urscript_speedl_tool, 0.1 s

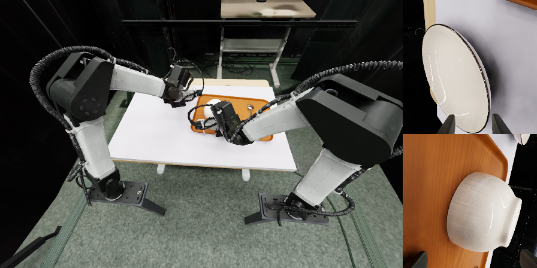R 64 506 437, -12 55 82, -10 -83 55, 86. L -131 497 572, -8 70 71, 12 71 -69, 34. Camera 559, -3 82 57, 100 3 0

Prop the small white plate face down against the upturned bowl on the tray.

speedl(in_tool([-0.126, 0.031, -0.158, 0.46, -0.15, 0.94]), a=5) # right
rq_move(22) # right
speedl(in_tool([0.000, 0.000, 0.000, 0.00, 0.00, 0.00]), a=5) # left
rq_move(159) # left
